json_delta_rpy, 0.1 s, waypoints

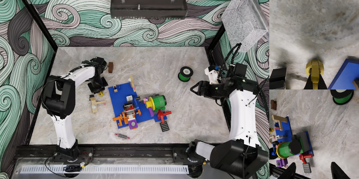R 269 -307 221, 42 41 -81, 0 -89 -45, 58. L 357 202 35, -2 1 -100, 50 -87 -2, 9. Camera -90 0 890, 48 -1 -88, 0 -100 1

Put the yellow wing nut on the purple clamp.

{"right": {"position": {"x": 0.3, "y": 0.0, "z": 0.0}, "rotation": {"roll": 0.1, "pitch": 0.1, "yaw": -0.1}}, "left": {"position": {"x": -51.7, "y": -20.9, "z": 68.8}, "rotation": {"roll": -2.6, "pitch": 2.0, "yaw": 4.2}, "grip": 0.00}}
